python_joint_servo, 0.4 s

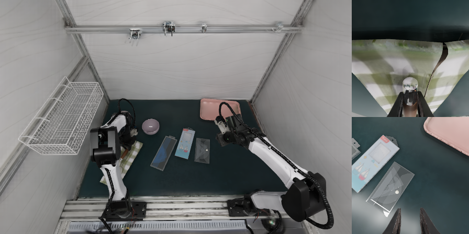R joints 20 75 60 -42 -2 -4, 317 -189 163, 50 21 -84, 41 -91 1, 25. L joints 6 117 84 -69 -6 25, 325 349 32, -22 8 -97, -35 -94 0, 18. Camera -125 60 886, 63 -1 -77, -1 -100 0
right.servo_j([0.348, 1.308, 1.045, -0.731, -0.041, -0.077])
right.gripper.move(0.025)
left.servo_j([0.096, 2.042, 1.459, -1.197, -0.106, 0.434])
left.gripper.move(0.018)

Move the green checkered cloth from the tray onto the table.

right.servo_j([0.269, 1.447, 1.161, -0.623, -0.102, -0.151])
right.gripper.move(0.026)
left.servo_j([0.096, 2.042, 1.459, -1.199, -0.104, 0.434])
left.gripper.move(0.000)
